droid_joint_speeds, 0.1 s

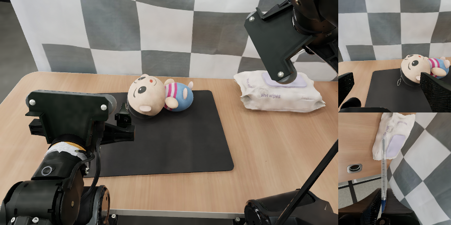R joints 15 55 -53 -43 66 -80, 236 -231 270, 61 -49 -63, 80 37 48, 7. L joints 1 -1 0 -2 18 7, 177 160 153, 98 3 -21, 1 -100 -6, 100. Camera -156 11 467, 72 2 -69, 4 -100 1

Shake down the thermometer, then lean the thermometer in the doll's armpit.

[0.01, -0.01, 0.00, 0.00, 0.01, 0.01, 1.00, 0.00, 0.00, 0.00, 0.00, 0.00, 0.00, 0.00]
